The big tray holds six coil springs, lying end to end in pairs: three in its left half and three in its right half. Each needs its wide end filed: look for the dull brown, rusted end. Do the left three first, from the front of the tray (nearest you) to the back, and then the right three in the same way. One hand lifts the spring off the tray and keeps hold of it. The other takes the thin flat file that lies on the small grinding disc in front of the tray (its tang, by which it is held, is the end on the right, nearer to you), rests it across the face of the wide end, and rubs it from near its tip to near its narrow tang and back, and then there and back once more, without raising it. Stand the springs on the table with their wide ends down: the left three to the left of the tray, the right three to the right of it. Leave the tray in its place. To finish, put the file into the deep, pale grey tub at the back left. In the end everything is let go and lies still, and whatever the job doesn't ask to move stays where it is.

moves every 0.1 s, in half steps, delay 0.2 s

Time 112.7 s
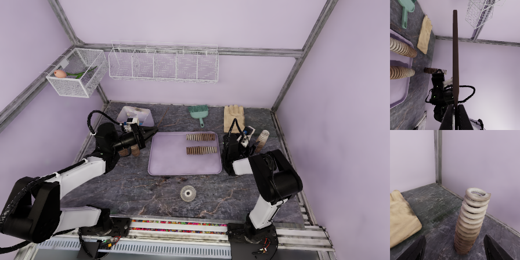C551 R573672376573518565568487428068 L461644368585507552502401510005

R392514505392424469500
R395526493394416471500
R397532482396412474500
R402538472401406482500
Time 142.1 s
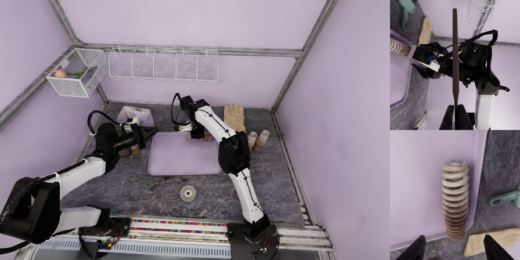C551 R506684390513596524499475597069 L461645368585507553502401510005

hold
hold
hold
hold
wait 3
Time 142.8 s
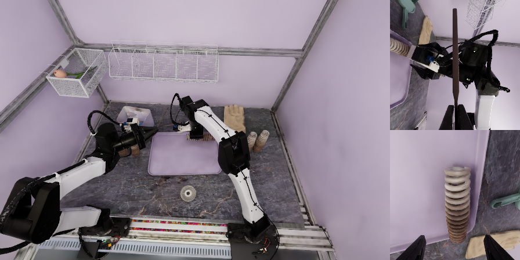C551 R505684390512596524499476597069 L461645368585507553502401510005

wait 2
R502506504
R502512506504500498500
R503526510506500500500
R501536514508500500500
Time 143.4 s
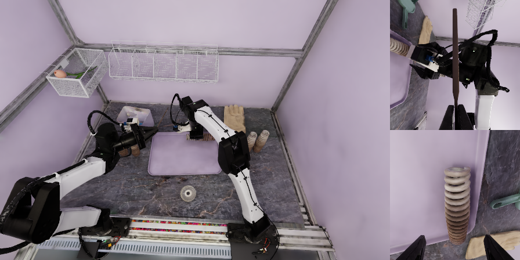C551 R505685390512596524499476597069 L461645368585507553502401510005

R500538524512500501500
R498534534516500503500
R500532538514498503500
R504532538512500501500
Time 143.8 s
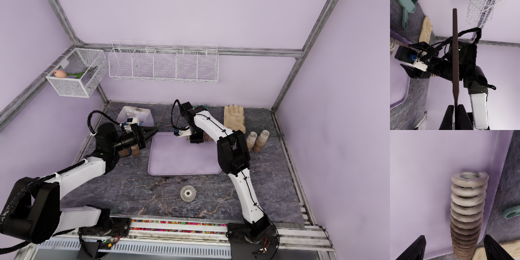C551 R506694389513596523499477597069 L461645368585507553502401510005

R504526534510500501500
R506532528506500500500
R511526519
R511518517
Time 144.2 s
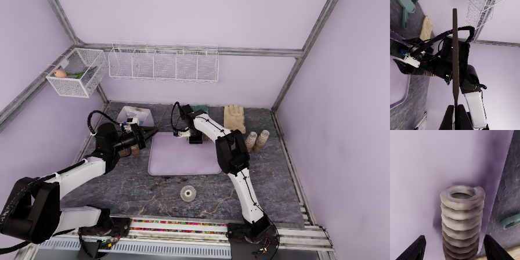C551 R504699393511595528499472596069 L461645368585507553502401510005

R511508513
R511504511
R511504509
R510504507
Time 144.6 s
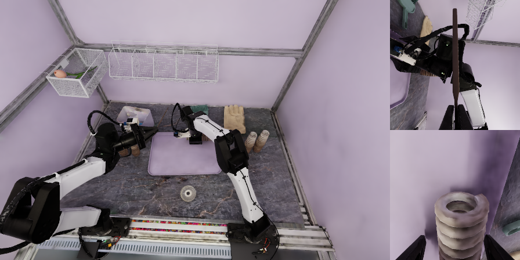C551 R504701394511595528499472596069 L461645368585507553502401510005

R512504507
R512504507
R510504505
R508502503
hold
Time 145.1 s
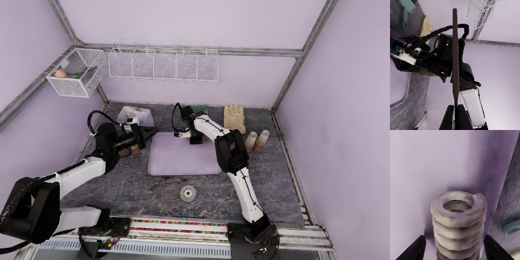C551 R505702395511595528499471596069 L461645368585507553502401510005

hold
hold
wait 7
R498498500500500500460
R498498500500500500460
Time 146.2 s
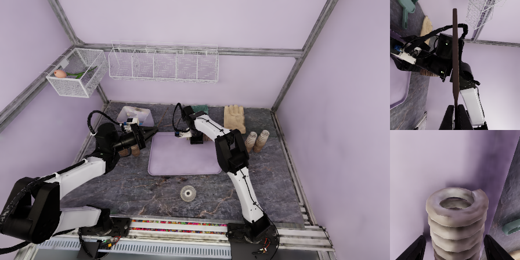C551 R506702395512595529499471596069 L461645368585507553502401510005

R498498500500500500460
R498500496498498500460
R498500498498498500460
R500500498498500500460
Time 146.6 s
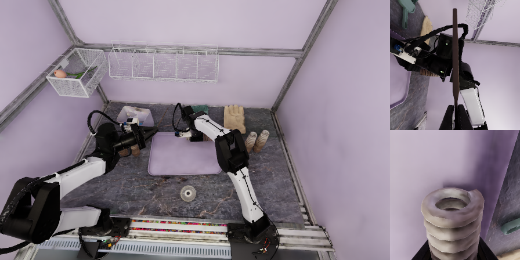C551 R506702395512595529499471596046 L461645368585507553502401510005

R500490498
R498480498
R498458500502502502490
R498434500
R500412504514516507490
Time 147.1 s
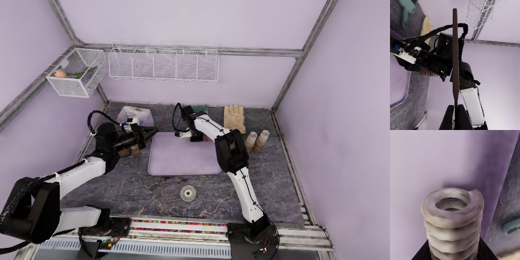C551 R506702395512595528499472596046 L461645368585507553502401510005

R501390512527530512490
R505382516546554523490
R511368517560572530490
R511358521577586541490
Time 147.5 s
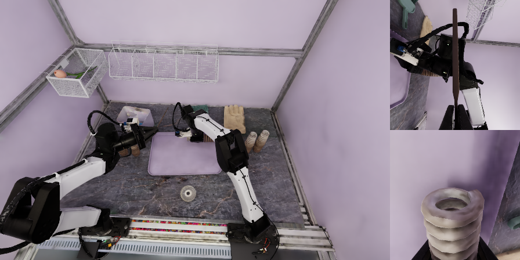C551 R507700392514596525506474597046 L461645368585507553502401510005

R502354534589596551490
R497356540596600560490
R495358544598602566490
R497356544599600574490
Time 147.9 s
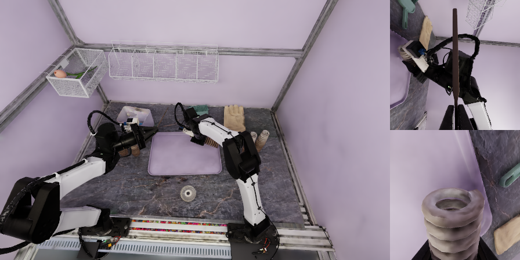C551 R511693388516591538543459580046 L461645368585507553502401510005

R501350542601598580490
R502342540602596588490
R504336540604594594490
R502332538604590600490
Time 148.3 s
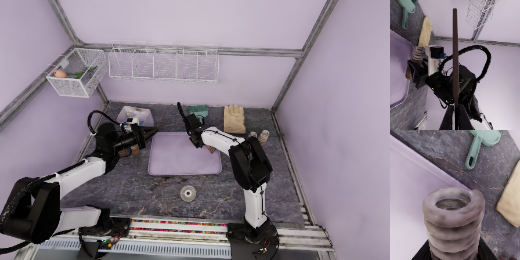C551 R513687387517581557581455539046 L461645368585507553502401510005

R504332534605588604490
R506334528605584608490
R507334524605582612490
R511334519606578618490 L510500497500502500496
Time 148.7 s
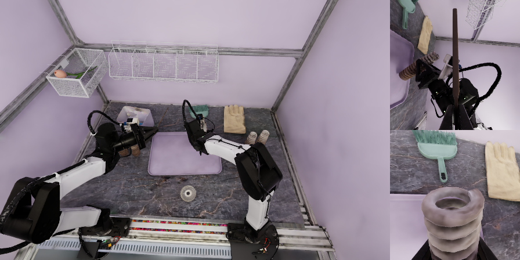C551 R515680387518566573598482492046 L461645368585507553502401510005

R515334517608574622490 L520500497500506500496
R519334511608570625490 L542502495498512500496
R522336507608568627490 L562502494498516500496
R524338500608564631490 L579500489498522500496
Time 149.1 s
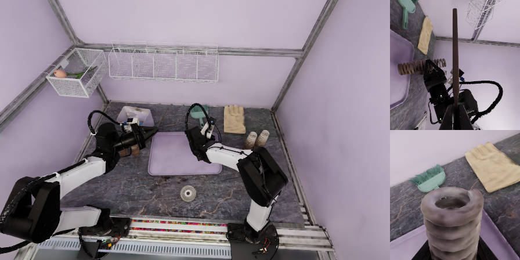C551 R517674386522550584588528461046 L462645368585507552502401511005

R526340496611562633490 L583498487498522500496
R527346490604554628490 L571498488500520500496
R529352488600548622490 L557498488500516500496
R525360488587540603490 L537500490500510500496
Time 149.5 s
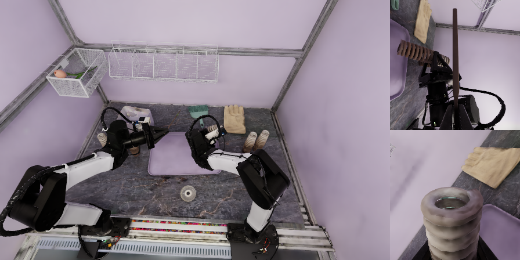C551 R519669385527532591552574458046 L474645366591508541504401512005

R523370489575532585490 L525500490500506500496
R515378491562524566490 L516498493
R513388491551518551490 L510498495
R511394491545514539490 L506498500
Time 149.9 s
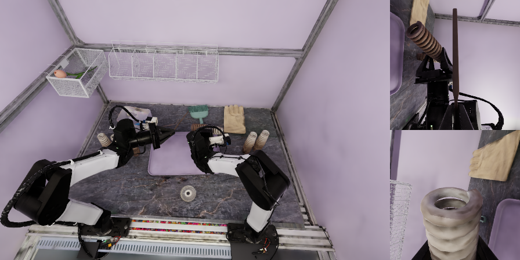C551 R522664384533520592518595473046 L480645365593508535504401512005

R509398491540512534490 L506500500
R507400492540510532490 L506500500
R507402492538510530490 L506500498
R506410494536508528490 L506500498
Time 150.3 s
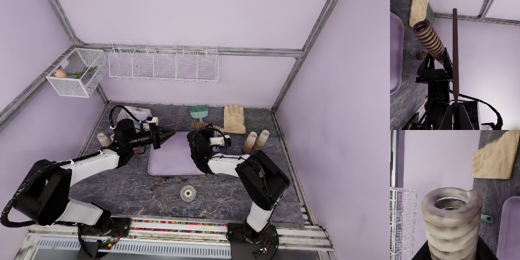C551 R523662384534518592510597477046 L480645365593508535504401512005

R506428498527506522490 L504502500
R502456502519504517490
R496478504511500509490
R492490506506498506490
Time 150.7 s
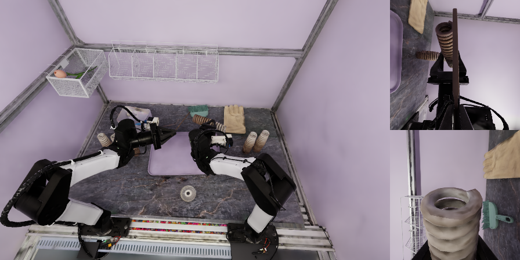C551 R524652383537510592501599489046 L481645364594508534505401512005

R492494506
R492498504
R492500504
R492502504
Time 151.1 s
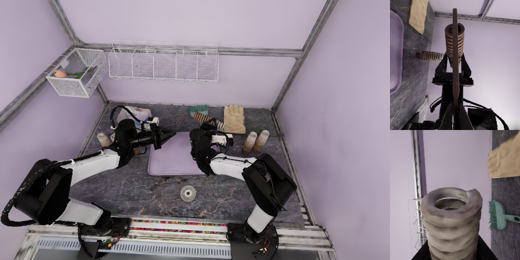C551 R524650383538507592497600494046 L481645364593508535505401512005

R492502504
R492502504
R494504504
R494506502
R496508502
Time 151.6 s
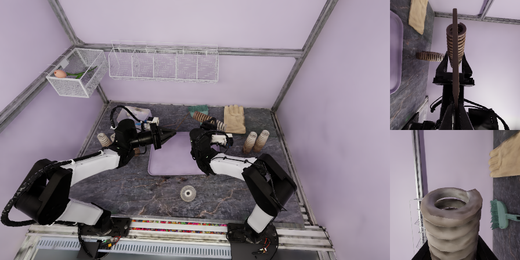C551 R524649383538507592496600494046 L481645364593508535504401512005

R498508502
R498508502
R500506500
R502504500
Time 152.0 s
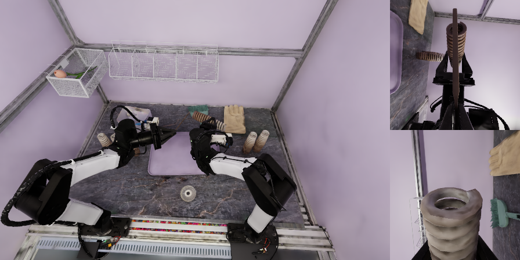C551 R523650383537507593496600494046 L481645364593508535504401512005

hold
hold
L510500503500502500496
L520500507500504500496
L526500504498506500496
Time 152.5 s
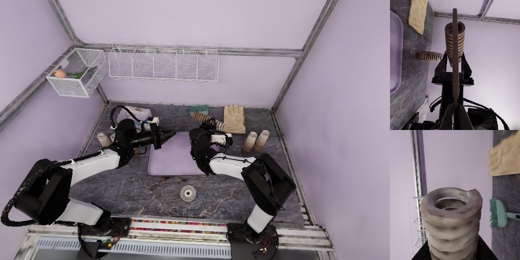C551 R523650383537507593497600494046 L481645364593508535504401512005

L526500500498506500496
L518500497
L512502499498504500496
L506506500
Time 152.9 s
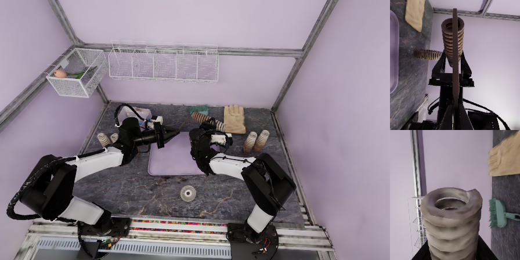C551 R523650383537507593497600493046 L485645365595508532505401511005

L506506500
L506504498
L506502496498502500496
L506502498
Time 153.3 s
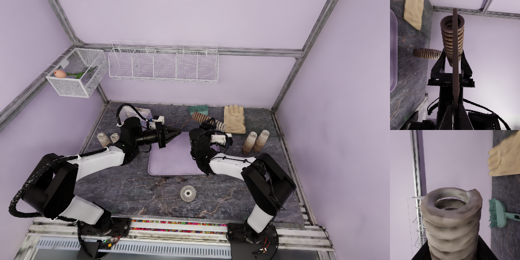C551 R523650383537507593497600493046 L487645365595508531505401511005

L508502496498504500496
L508502496
L500500500500500500496
L500500500
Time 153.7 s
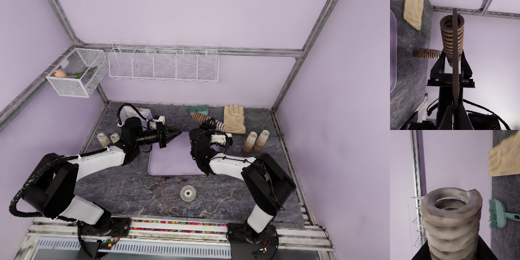C551 R523650383537507593497600493046 L487645365595508531505401511005

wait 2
L497502490
L495506482
L497506482
L497506482
L502506494498502500496
L508506505
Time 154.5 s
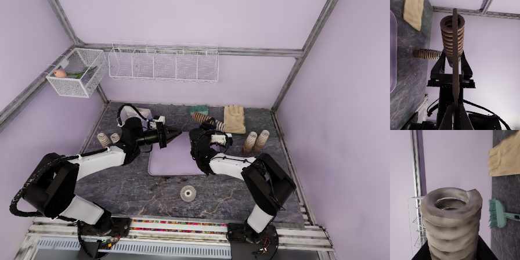C551 R523650383537507593497600493046 L487645365595508531505401511005

L515506521
L522508535
L527508542498502502496
L527508542
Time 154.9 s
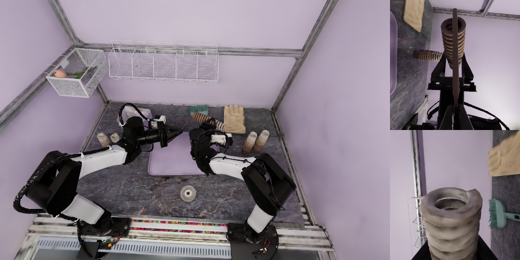C551 R523650383537507593497600493046 L489646367595508532505401512005

L527508544
L527514544
L527518542
L527520540
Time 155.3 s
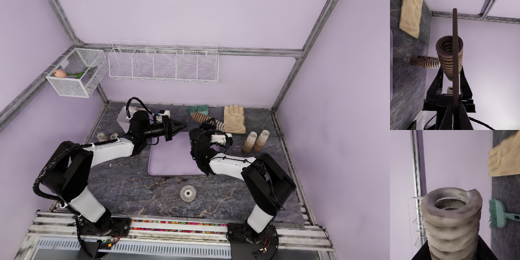C551 R523650383537507593497600493046 L493646376594508532505401511005

L522518535
L520518529
L508518503494504502496
L497516480494504502496
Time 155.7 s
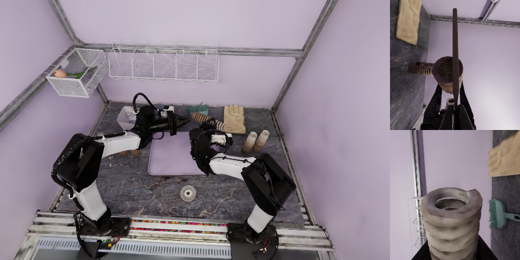C551 R523650383537507593497600493046 L497646384594507532504401510005

L485512459494504502496
L479510445494504502496
L472494434496504502496
L470478430
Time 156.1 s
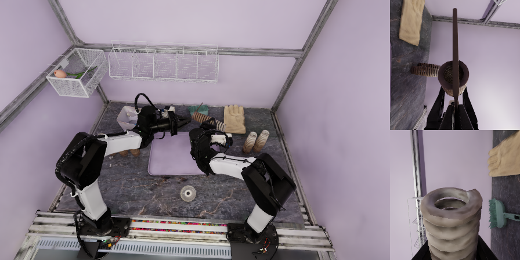C551 R523650383537507593497600493046 L497649383594509532505401512005

L469476428
L469486426
L472498430
L472502434498506500496
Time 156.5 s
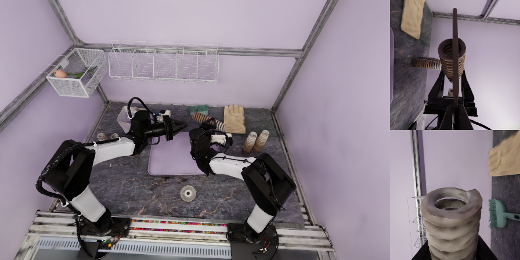C551 R523650383537507593497600493046 L492646375594508532505401511005

L476504439
L478504443
L490502469
L501502492
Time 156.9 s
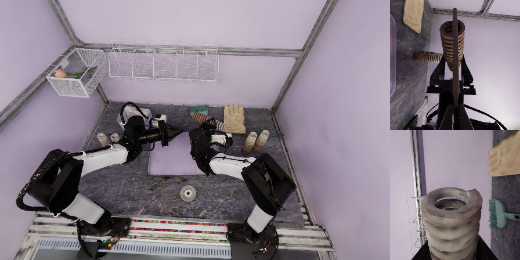C551 R523650383537507593497600493046 L489646367594508532505401511005

L513506513
L520508529496504502496
L525510541
L527510542
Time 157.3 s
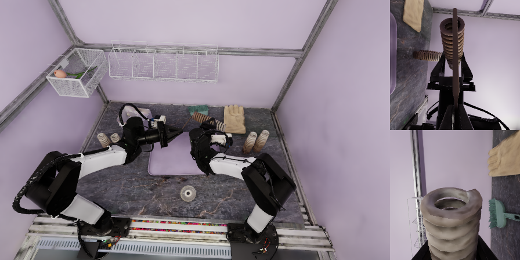C551 R523650383537507593497600493046 L489645367594508532505401511005

L527516544
L527520544
L527520542
L525518541
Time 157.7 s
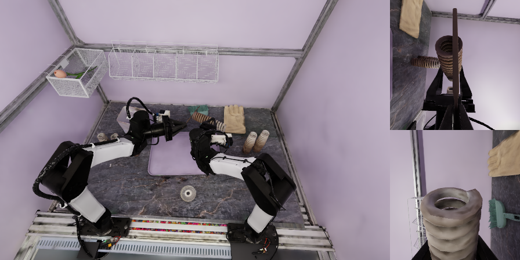C551 R523650383537507593497600493046 L493646376594508532505401511005

L522516535
L520518529496504502496
L506518502496504502496
L495516480494504502496
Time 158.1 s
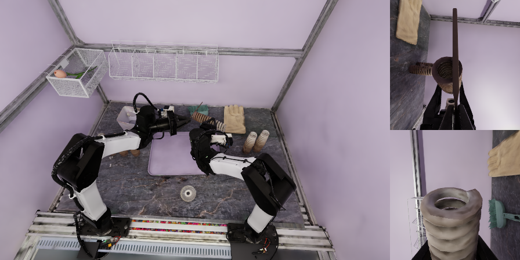C551 R524650383537507593497600493046 L497646384594507532504401510005

L485512459494504502496
L479508445494504502496
L472492434496504502496
L472476430
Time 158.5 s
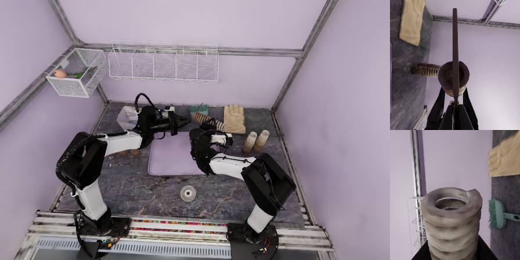C551 R523650383537508593497600493046 L497650384594509532505401513005

L469476428
L472488432500506500496
L481502445496506500496
L483506453496506502496
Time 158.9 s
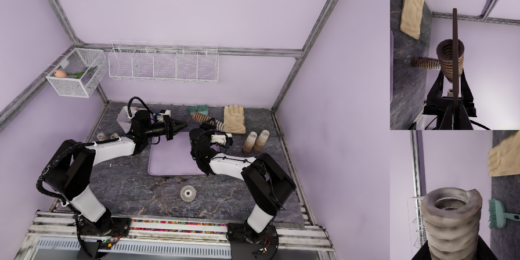C551 R523651383537508593497600493046 L493646375594508532505401511005

L485506455498506500496
L485500453
L485498457
L488496461
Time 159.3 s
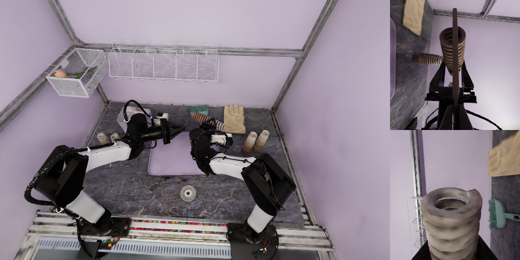C551 R523650383537508593497600493046 L490646370594509532505401512005

L490496463
L490498463
L490498463
L490500467
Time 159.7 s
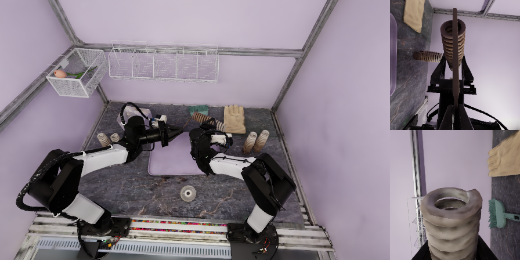C551 R523650383537508593497600493046 L489646367594508532505401512005

L492502472
L495504476
L497504478
L497504478
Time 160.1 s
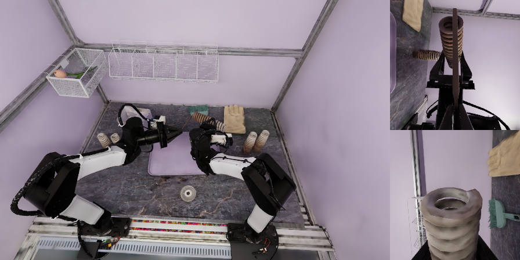C551 R523650383537507593497600493046 L488645366594508532505401511005

L497504478
L497504480
L499504486
L501504490
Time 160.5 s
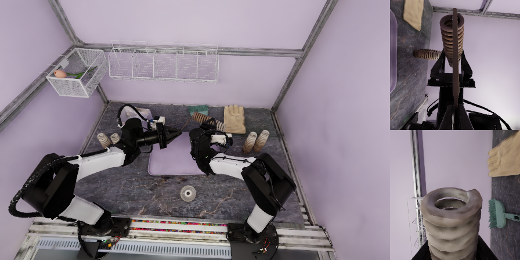C551 R524650383537507593497600493046 L487645364595508532505401511005

L501504492
L501504492
L501504492
L502502494
L502502496
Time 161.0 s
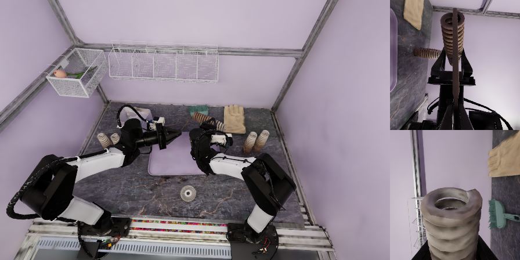C551 R524650383537507593497600493046 L487645364595508531505401511005

L502502496
L502502496
L502502496
L502502496
L502502496
L504502496
L504500496
L502500498
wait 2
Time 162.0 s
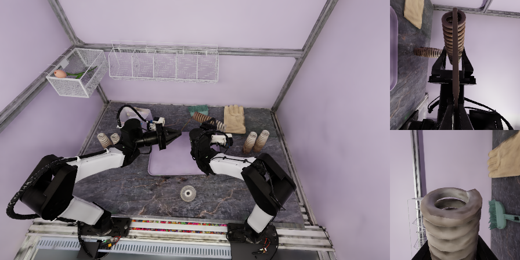C551 R524650383538507592497600493046 L487645363595508530505401512005

L492500504500498500496
L483500509500494500496
L469500518500490500496
L456500527500484500496
R504502500495500490490 L456490537498478504496
R510504499493502480490 L459478545495472508496
R526512494481504457490 L448456567485456521496
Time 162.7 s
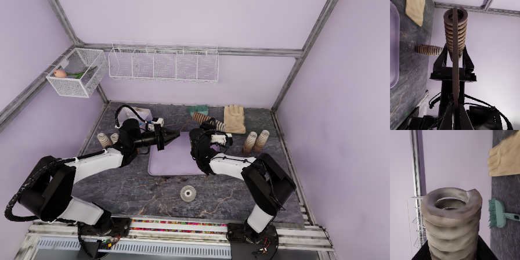C551 R523651383536508593498600493046 L485646362595509528505401513005

R542518493472506438490 L434434590480442531496
R561532488459508414490 L409428612473426548496
R575536485450510399490 L387450617462414565496
R593542480445510387490 L371508610451410581496
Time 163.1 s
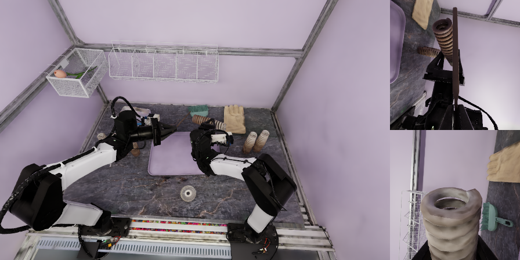C551 R524652383536508593516598485046 L482637366592518535510403522005

R599546476441510383490 L358560601444410594496
R606550469437508384490 L349626592439416606496
R608552467435506384490 L341658580437420614496
R602554468441504395490 L341656558447432614496
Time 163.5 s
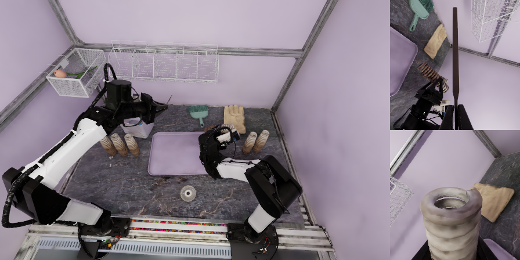C551 R537659380543512589560570462046 L472623381569546556524412542005

R594558470446504405490 L348634544457442609496
R569560478459502428490 L367598526472458592496
R549564485471502446490 L387568521483468575496
R526568494480502465490 L409540514492478557496
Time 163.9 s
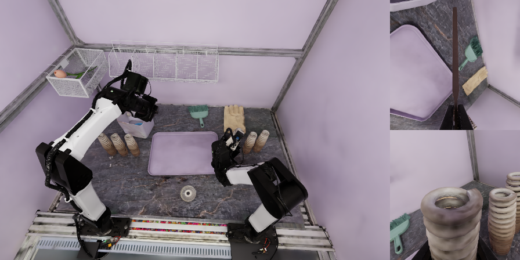C551 R552668375550514585583521448046 L458644390527582550541443571005

R516568495487502479490 L425520515499482542496
R514550497495504488490 L439508520504486534496
R516540495500506494490 L445506521504488530496
R518530493500506496490 L449506523506488528496
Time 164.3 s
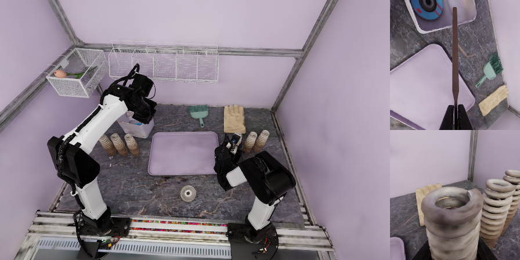C551 R555677374551514585586501448046 L451650389511589544545456578005

R517526491498506496490 L451506523506488528496
R519524489496508496490 L455510521506490526496
R517524489496508494490 L463506516505490522496
R519528489494508494490 L469498512505492518496
